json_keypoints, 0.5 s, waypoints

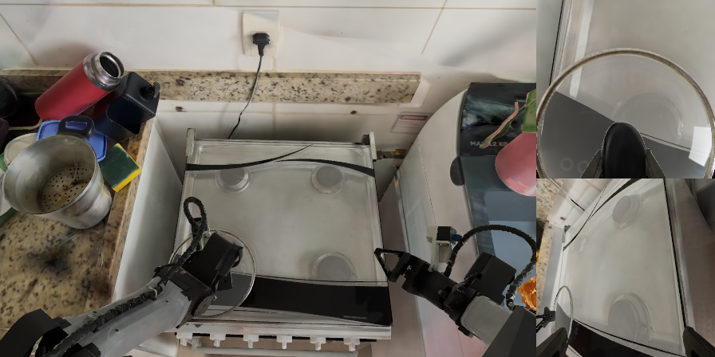R 263 -251 20, 66 53 -53, 0 -71 -71, 93. L 244 140 -10, 45 10 -89, 17 -98 -2, 33. Camera 35 -4 779, 48 2 -88, 3 -100 -1
{"right": {"points": [183.3, -314.1, 84.0, 262.8, -210.6, 60.4, 262.3, -290.5, -19.9]}, "left": {"points": [189.4, 128.9, 96.9, 248.1, 114.4, -10.1, 239.0, 166.5, -9.0]}}

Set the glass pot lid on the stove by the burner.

{"right": {"points": [183.3, -314.1, 84.1, 262.8, -210.5, 60.5, 262.4, -290.4, -19.8]}, "left": {"points": [188.5, 128.9, 96.9, 249.1, 99.6, -10.3, 235.4, 178.7, -9.6]}}
